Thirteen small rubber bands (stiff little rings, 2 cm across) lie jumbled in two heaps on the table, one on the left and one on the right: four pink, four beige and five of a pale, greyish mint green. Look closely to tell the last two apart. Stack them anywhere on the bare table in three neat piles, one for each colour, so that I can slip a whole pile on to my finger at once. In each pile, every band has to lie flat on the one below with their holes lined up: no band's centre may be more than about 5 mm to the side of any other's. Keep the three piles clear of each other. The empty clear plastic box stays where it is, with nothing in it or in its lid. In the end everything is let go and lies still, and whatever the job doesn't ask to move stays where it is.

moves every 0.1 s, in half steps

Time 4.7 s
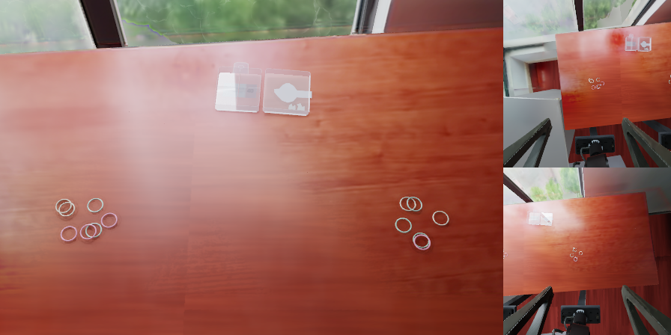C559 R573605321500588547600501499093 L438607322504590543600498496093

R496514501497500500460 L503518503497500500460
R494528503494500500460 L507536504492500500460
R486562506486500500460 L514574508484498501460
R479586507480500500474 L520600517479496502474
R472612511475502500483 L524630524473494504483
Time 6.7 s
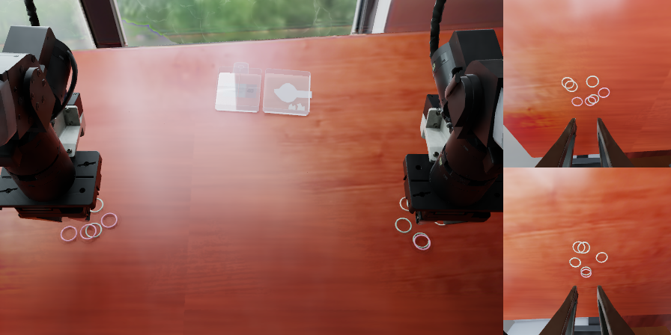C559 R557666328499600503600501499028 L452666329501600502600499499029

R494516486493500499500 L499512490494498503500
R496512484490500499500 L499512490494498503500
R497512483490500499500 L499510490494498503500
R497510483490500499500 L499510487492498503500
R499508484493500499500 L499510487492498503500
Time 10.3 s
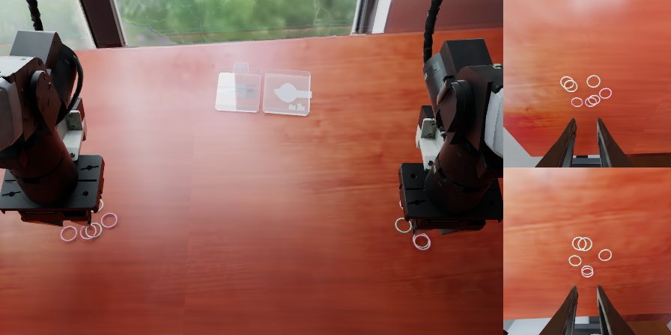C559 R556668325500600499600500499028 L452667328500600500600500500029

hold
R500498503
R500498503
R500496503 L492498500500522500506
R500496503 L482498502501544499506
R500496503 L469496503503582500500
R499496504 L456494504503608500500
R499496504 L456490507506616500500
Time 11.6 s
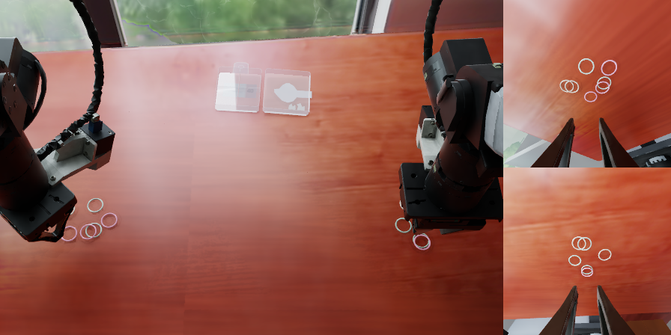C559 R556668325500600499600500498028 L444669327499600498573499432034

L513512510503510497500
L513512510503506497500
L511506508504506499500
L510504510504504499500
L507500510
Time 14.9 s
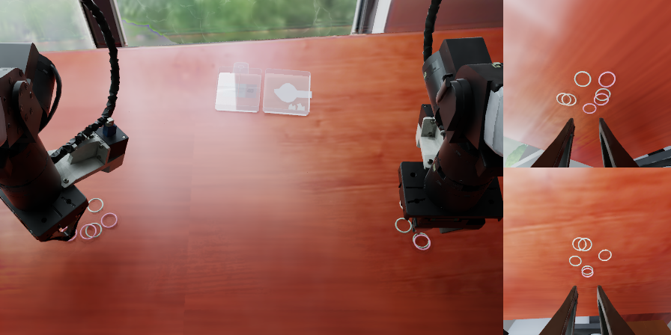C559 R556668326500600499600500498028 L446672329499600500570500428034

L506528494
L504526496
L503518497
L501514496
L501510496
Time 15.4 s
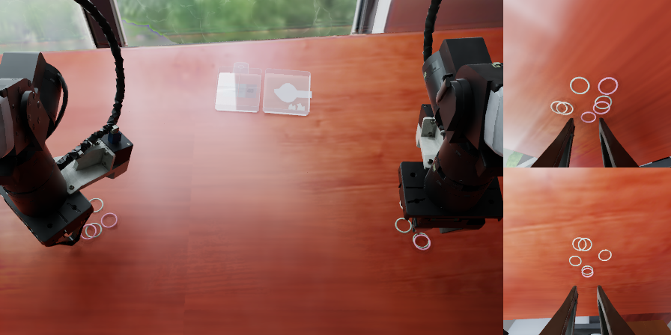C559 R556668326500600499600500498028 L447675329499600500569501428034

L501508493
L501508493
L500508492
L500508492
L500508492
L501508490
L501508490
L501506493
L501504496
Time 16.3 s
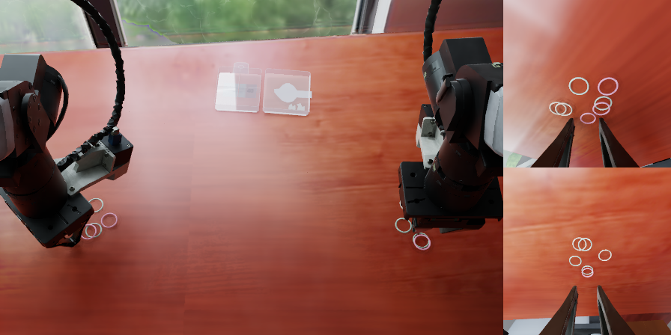C559 R556668326500600499600500498028 L447676329499600500570500428034

L501504496
L501504496
L501502496
L501502496
L501502496
L500502497
L499502496
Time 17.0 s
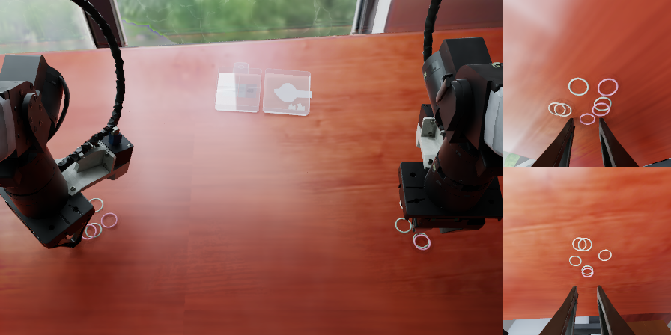C559 R556668326500600499600500498028 L447676328500600500570500429034

L499502496
hold
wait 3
L499500499500500500494
L500502500500500500494
R501500499500500500507 L500500500500500500484
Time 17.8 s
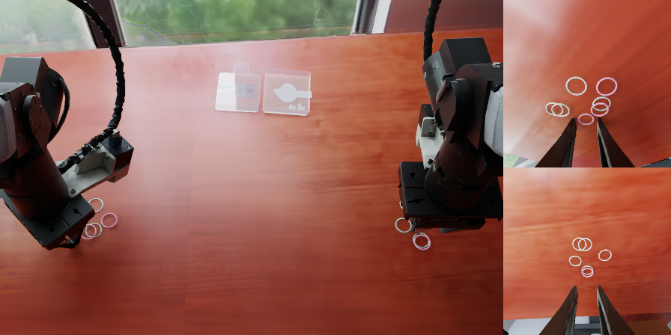C559 R556668326500600499600500498029 L447676328500600499570500429026

R501500499500498500507 L499500501500500500487
L499500501500500500493
hold
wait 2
R511498508501488501500 L499484501
R523496517503478500500 L499466501
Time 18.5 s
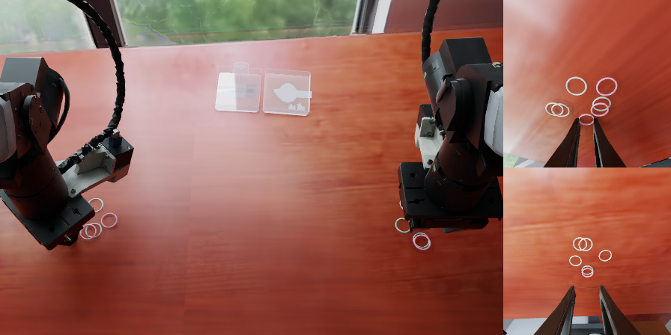C559 R556668326500600500600500501034 L447676328500600499570499429019

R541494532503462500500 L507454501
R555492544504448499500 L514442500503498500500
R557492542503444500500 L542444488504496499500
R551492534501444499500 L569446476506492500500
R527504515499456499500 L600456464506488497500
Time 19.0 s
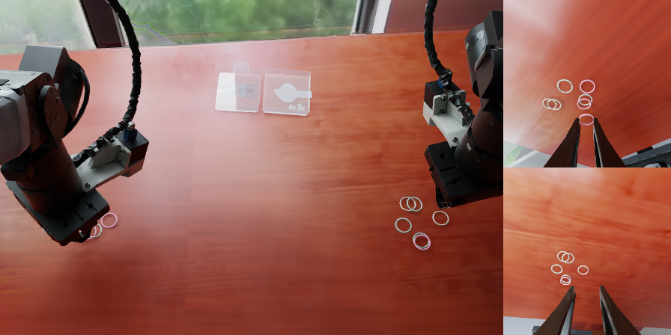C559 R566666335500600503596499528034 L454670326500600499570500429019

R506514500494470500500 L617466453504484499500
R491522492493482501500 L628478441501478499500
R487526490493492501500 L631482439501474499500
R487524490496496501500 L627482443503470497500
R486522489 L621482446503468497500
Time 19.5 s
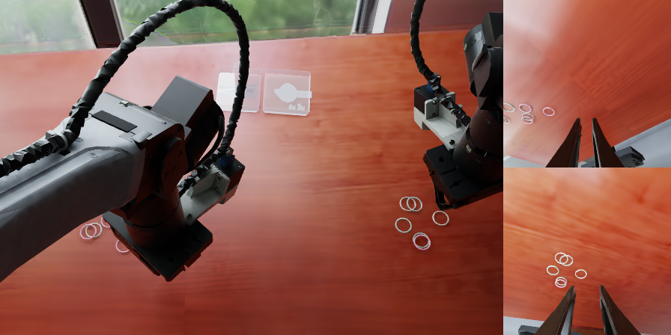C559 R565669335500600502593499537034 L482668315500600499573499432017

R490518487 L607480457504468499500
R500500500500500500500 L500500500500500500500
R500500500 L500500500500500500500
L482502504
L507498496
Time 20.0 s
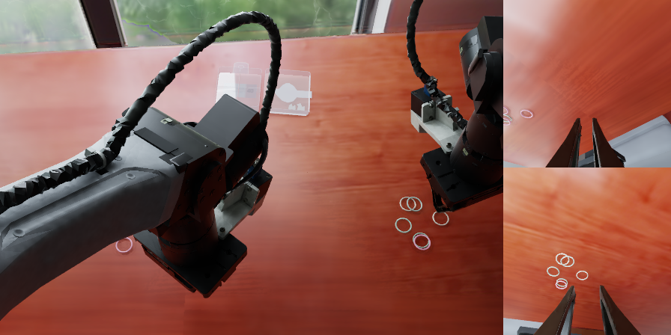C559 R565669335500600502593499537034 L489668311501600498576498435017

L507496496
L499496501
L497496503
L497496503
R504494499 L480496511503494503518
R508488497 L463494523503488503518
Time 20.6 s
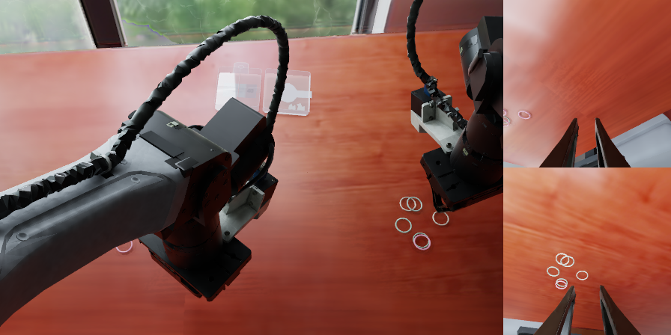C559 R565669335500600502593499537034 L489668311501600498576498435029

R514482497501502501500 L429492543506476503511
R517476497 L400490558506468503500
R508486494499502501500 L384488566507464504500
R499496493 L384484566507466504500
R491506492 L403482558507474504500
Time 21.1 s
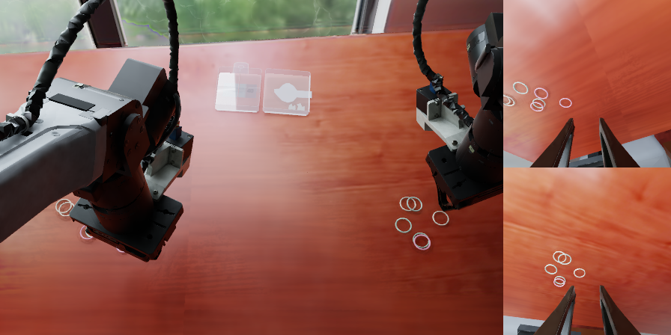C559 R566668335500600501593499537034 L470668321502600499590498457035

R490512490497500500500 L420482556509482506500
R489516489 L456494536506492506500
R486518489 L482508516
R491516489496500501500 L499512504500504506500
R494514489 L503516500500506506500
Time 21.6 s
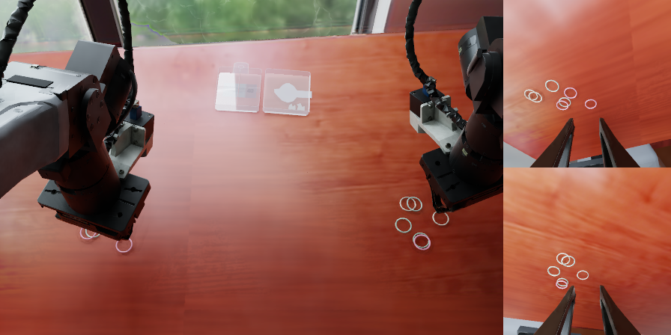C559 R565669335500600502593499538034 L463668326501600500593499464035

R496512490 L504516499500506506500
R496512490 L504514499500506506500
R497512489 L499510501
R497512489 L497506503
R497512489 L496504501
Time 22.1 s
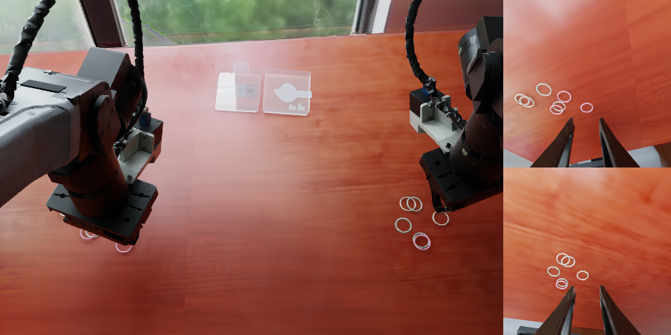C559 R565669335500600502593499538034 L465670325501600499593499462035

R497512489 L496502501
R497512489 L496502501
R497510492 L493502501
R497506494 L493502501
L493502501
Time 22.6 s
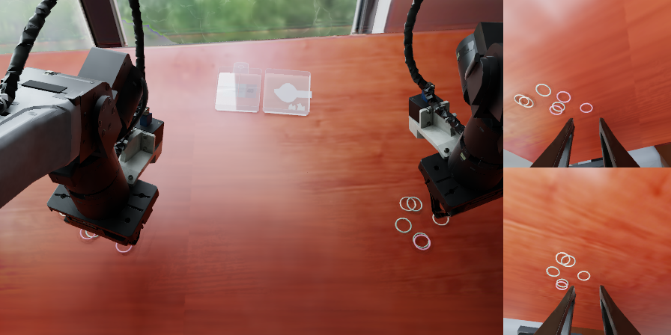C559 R565671334500600500593500537034 L465670325501600499592499462035

L493502501
L493502501
L496502501
hold
hold
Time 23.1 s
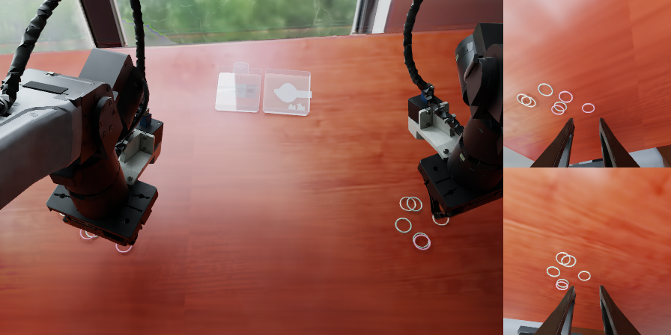C559 R564671334500600500593500537034 L464670325499600500592501462035

hold
hold
R497506500 L500508497
R496514499 L500518497499500499500
R494520500 L501524496
R494524500 L503526500
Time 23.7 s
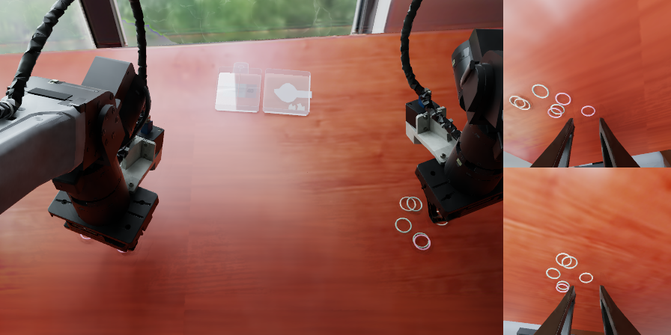C559 R564673333500600499593500537034 L464673324498600499592501461035

R496524504 L503522503
R497522503 L504518504
R499514504 L504512504
R499508504 L504506504
R499504504 L504502504
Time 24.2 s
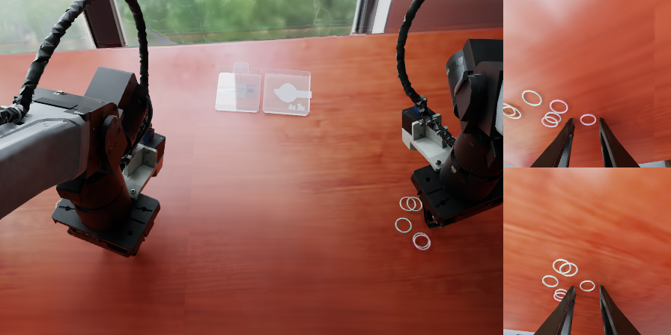C559 R563676333500600500593500537034 L464676325498600499592501461035

R499504504 L503500503
hold
hold
hold
hold
L501500499500500497481
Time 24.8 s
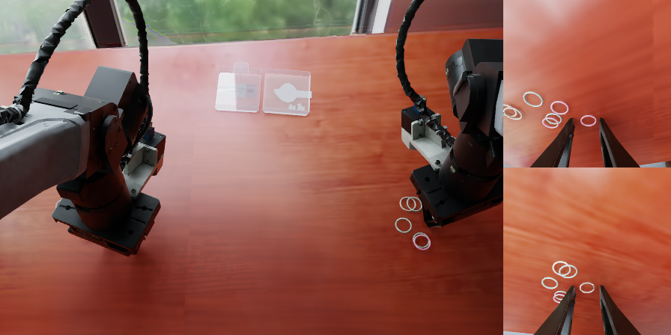C559 R563676333500600500593500537034 L464676325499600500592501461031

L501500499500500497481
L501500499499500499490
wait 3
L500484500
L500468500
L510454499
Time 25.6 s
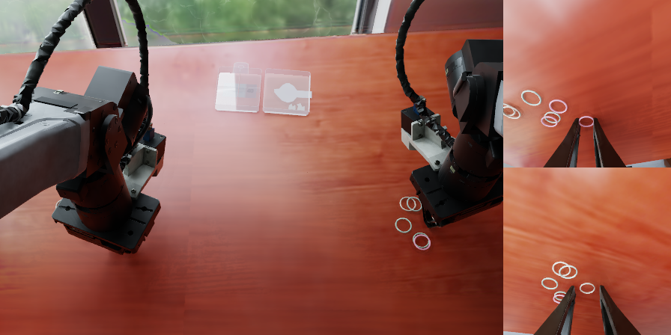C559 R563676333500600500593500537034 L464675324499600498592500461019

L518444498
L552442481
L582444466506498497500
L613452451507494496500
L626460447507490496500
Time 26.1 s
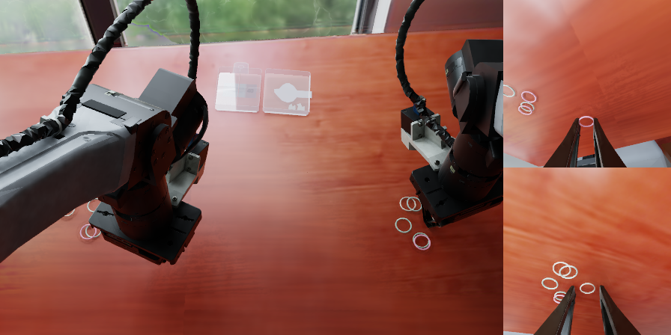C559 R563676333500600500593500537035 L479670318498600498590501456019

L624466449507486493500
L620468453507484493500
L597472464506482491500
L580476473504482493500
L549492481500484497500
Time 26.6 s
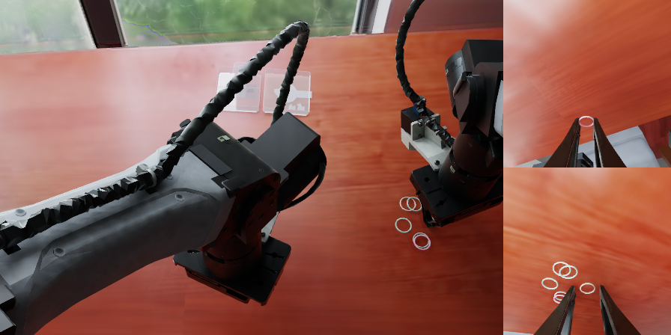C559 R563676333500600500593500537035 L500667308501600502590499457019

L528506486497486500500
L513512490497490500500
L511512491500494500500
L510510493
L507510493500496500500
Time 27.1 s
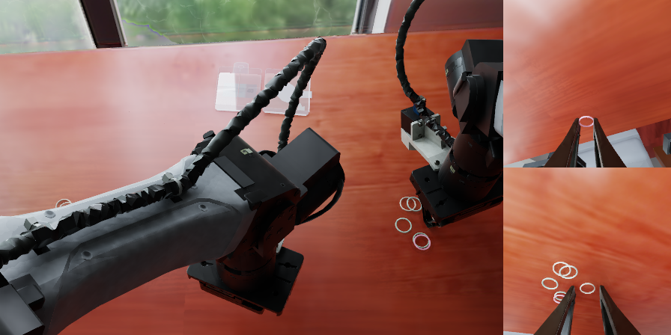C559 R563676333500600500593500537035 L502669306500600500591500460019

L504508496
L503504497
L503502497
L503502497
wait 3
L503508494
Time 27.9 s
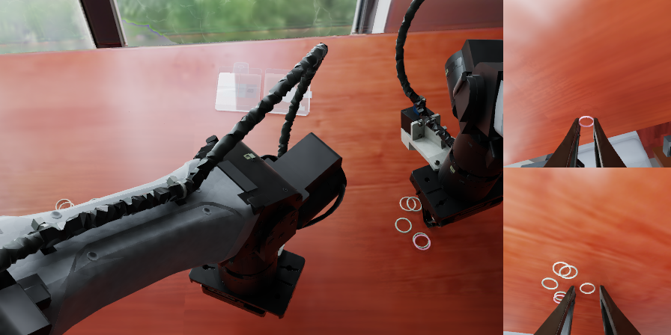C559 R563676333500600500593500537035 L503670305500600500592500461019

L503516494
L503524494
L504526496
L504524499
L507520501
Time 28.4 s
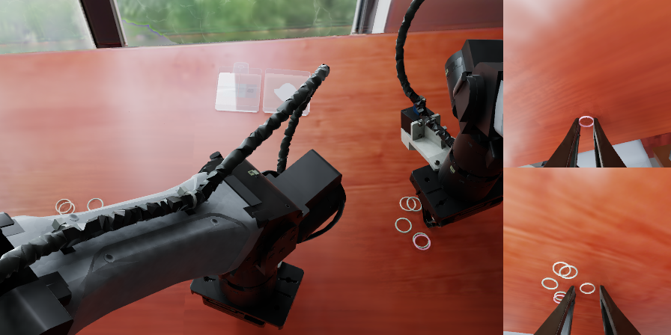C559 R563676333500600500593500537035 L502675304499600499592501461019

L506512503
L506506503
L503502503
hold
hold
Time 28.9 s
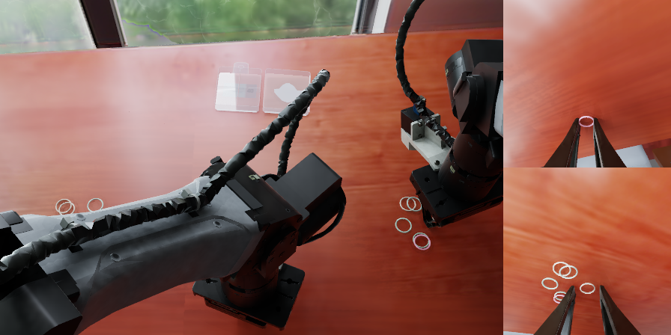C559 R563676333500600500593500537035 L503676304500600500592500461019

hold
R500500500500500500493
R500502500500500500493
R500502500500500500484 L500500500500500500516
R500502500500500500488 L500500500499500501516
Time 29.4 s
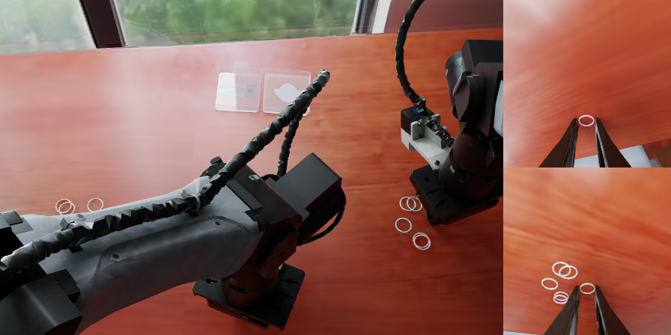C559 R563676333500600500593500537021 L503676304500600500592500461029

R500500500500500500494 L500498500500500500510
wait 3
R500484500 L500484500
R500466500 L500468500
R493454499 L496456507500498500500
R486446494 L492444514501496499500
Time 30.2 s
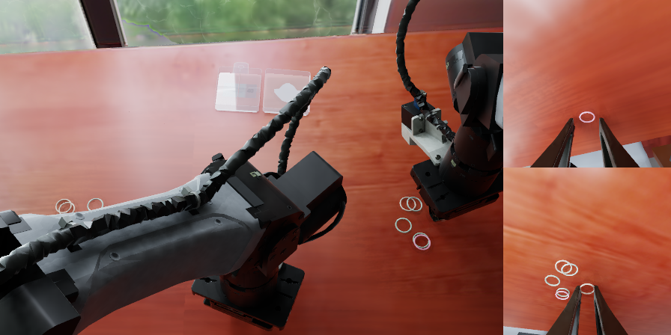C559 R563674334500600499593500537020 L503675304499600499592501461034

R456450482 L463444534503488497500
R431450473 L435446551504480496500
R398456467504504501500 L400456573503472497500
R381464461504506501500 L383464581504470499500
R368474454503510503500 L373472585504468499500
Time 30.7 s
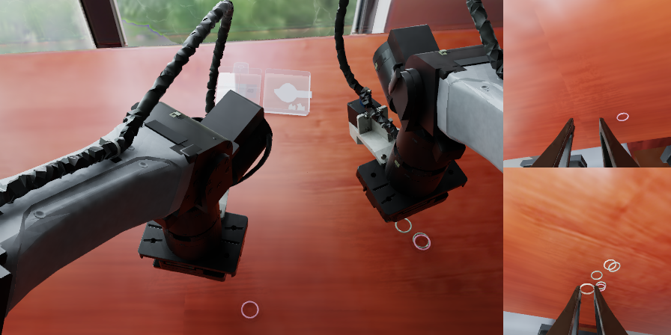C559 R544668330500600500591500541020 L486670316500600498598500481034

R365482448501512501500 L370472591506470497500
R370484447501514501500 L373470594508470497500
R375484452501516501500 L377472595508472497500
R392482464501518501500 L391484584504478499500
R401482475501516501500 L401492571500480500500
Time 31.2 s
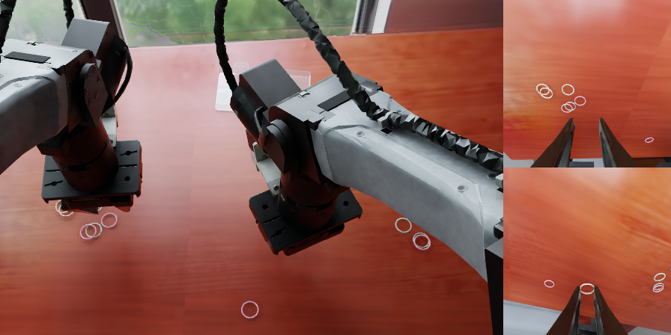C559 R515666321498600502591501542020 L460667334501600502600499508034

R428490482500516500500 L425492553500488500500
R446496483499514499500 L442488541500492500500
R473506485497510497500 L473496521
R486512486499508496500 L494508509497502500500
R493518487499504496500 L507516499496504501500
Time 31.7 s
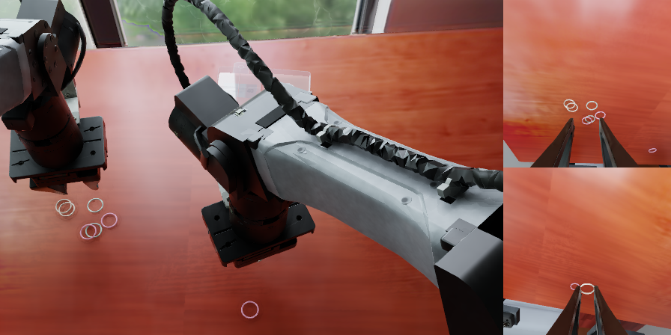C559 R505667317498600501593501538020 L452668340501600501599499515034

R497522489 L511520497496504501500
R500522492499502496500 L511516497
R504520490 L510516496
R504516493 L506510500
R506512494 L504508501
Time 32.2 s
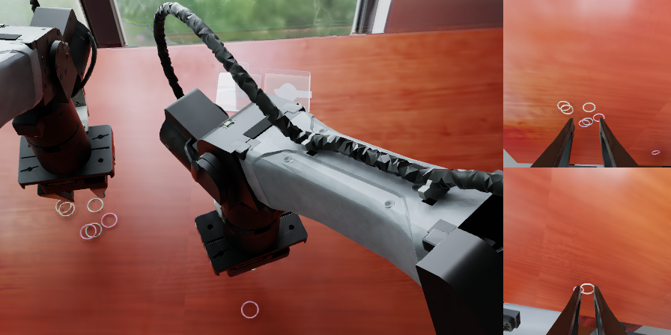C559 R504669316499600500593501537020 L453670339501600499599500514034

R506508497 L503504503
R507508499 L501504501
R508508497
R508506497
R508506497
R508506497
R508506497
R508506497
R508506497
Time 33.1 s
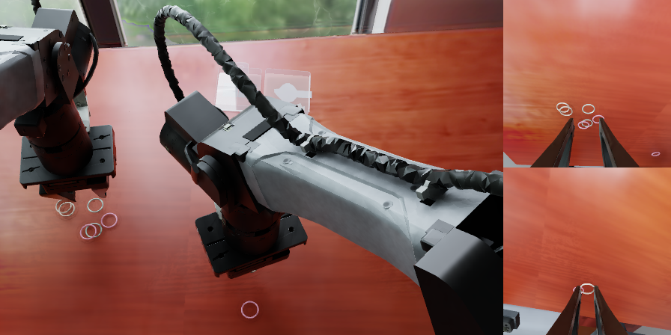C559 R504670316499600500593501537020 L454671339501600499599500514034

R504504499
hold
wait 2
R501510499 L504508499
R501518496 L506516497
R501524496 L506522497500502500500
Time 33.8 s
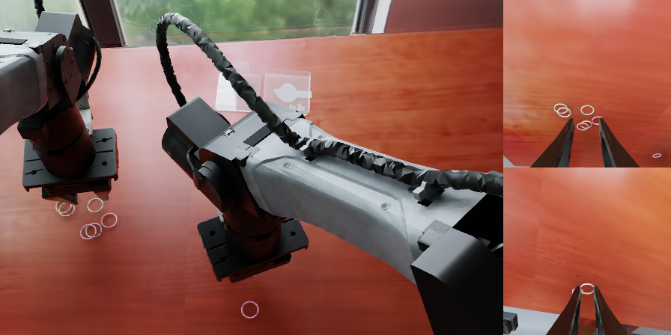C559 R505672315500600499593501537020 L454672338501600499599500513034

R499526496 L503524500
R497524500 L501520504
R499522501 L500518506
R499516501 L500510506
R497510503 L501506504
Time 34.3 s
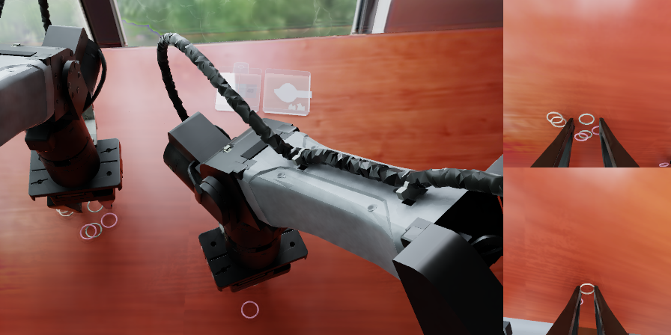C559 R505676314500600499593500537020 L454676338501600498599500513034

R497504503 L501500504
R500502503
hold
hold
R501500501500500500516 L500500503500500500482
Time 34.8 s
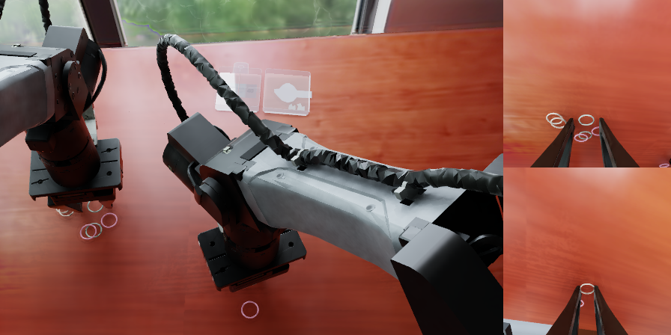C559 R504676314499600499593501537022 L454676338500600499599500513031

R503500500500500500516 L500500503500500500482
R503500500500500500510 L500500503500500500489
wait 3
R501486501 L500482503500500500507
R501470501 L500466503
R510458504 L510454501501502499500
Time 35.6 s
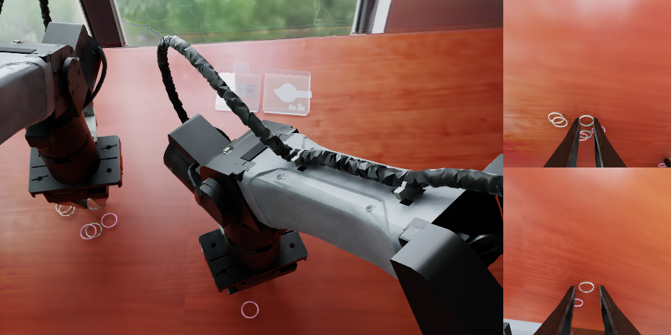C559 R505676313501600498593500537035 L454675339500600499599500513020

R516446510 L517446497501504499500
R548442525 L547448484501512499500
R579440539506500503500 L575446478503518500500
R618448552507498504500 L606448473506524497500
R640462552506496500500 L621450471508526497500
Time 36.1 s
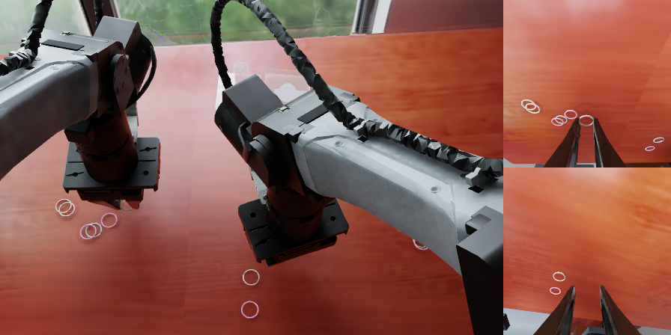C559 R518670320499600499595501532035 L468671335499600497600501499020

R653474547504492499500 L627456471508526497500
R652478549504488499500 L630460471507526496500
R640478546506486500500 L619462477507524496500
R626476543506484500500 L607470477506520497500
R598476535506482500500 L579482480501514499500
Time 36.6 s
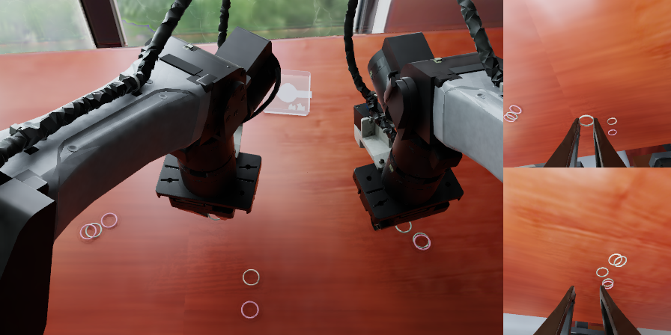C559 R548669329499600499596501530035 L495666330502600502597499478020

R574476531506482500500 L559490483500510500500
R537486522504484499500 L534500486499504501500
R509500511501486499500 L520508486497502503500
R492510503499490499500 L510512487
R487516501499492499500 L510516487
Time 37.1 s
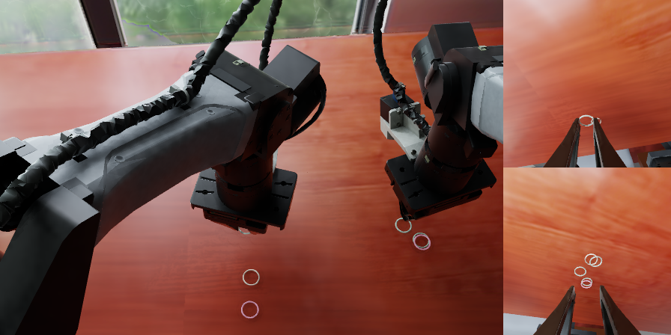C559 R554669332499600500594500534035 L502668326500600500596500473020

R486514500499494499500 L506512489497498500500
R489514497 L501512490
R493510499 L499510493
R497506500 L497506494
R499504501 L497504494
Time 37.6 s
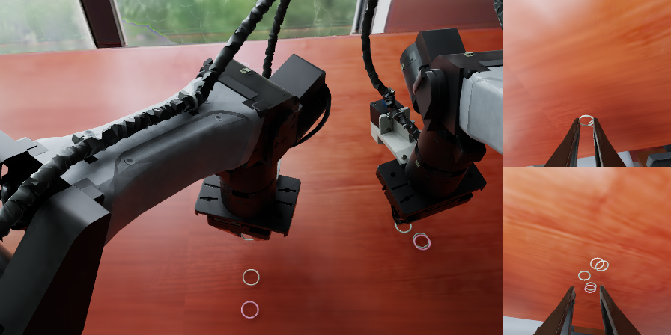C559 R552671332499600500593501536035 L503670325500600500596500474020

L499502496
L499502496
L497502494
L497502494
L497500494
L497500494
L496500496
L496500496
L496500496
L496500496
L496500496
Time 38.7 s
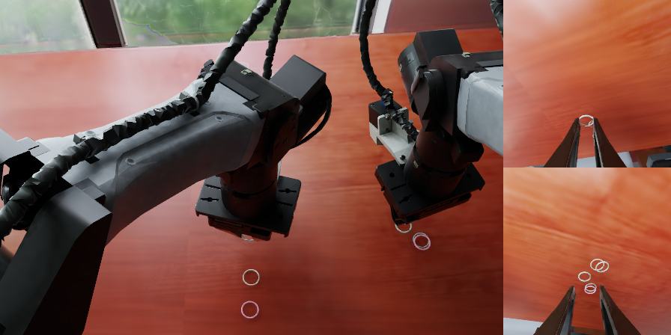C559 R552671332500600500593500537035 L503670325500600499596500474020

L497500497
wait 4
R499508499 L500506497
R497514497 L500514494
R496522496 L500522494
R496524499 L504522496
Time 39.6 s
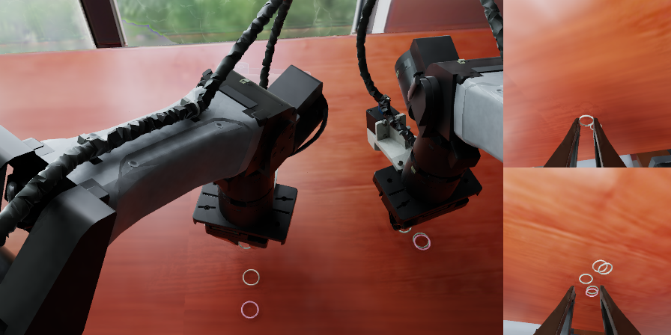C559 R552673331500600499593500537035 L502673324499600498597500474020

R497522503 L507522501
R499520504 L508520503
R499512504 L507518501
R499506504 L506512500
R499502504 L506508500
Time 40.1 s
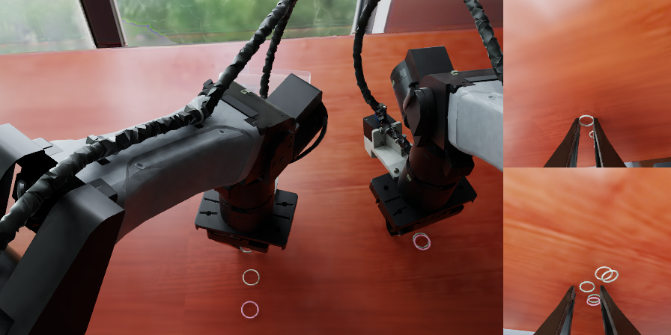C559 R552676331500600499593500537035 L503675324500600499597500474020

R499500504 L503506500
L503506500
L501506499
L501504499
L501504499
L501504499
L501504499
